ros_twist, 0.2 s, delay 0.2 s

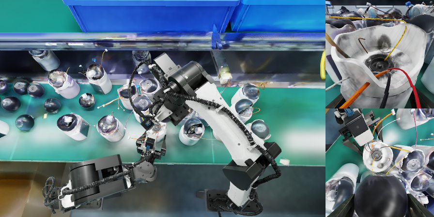R 284 -38 232, 5 23 -97, 69 70 20, 72. L 250 1 52, 95 -27 -13, -28 -96 -1, 78. Camera 43 -33 825, 39 1 -92, 1 -100 0

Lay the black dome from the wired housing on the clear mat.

right_twist: {linear: {x: 0.066, y: -0.127, z: 0.028}, angular: {x: 0.00, y: -0.06, z: -0.33}}
right_gripper: {position: 0.068}
left_twist: {linear: {x: -0.005, y: -0.001, z: 0.003}, angular: {x: -0.02, y: -0.02, z: -0.01}}
left_gripper: {position: 0.094}
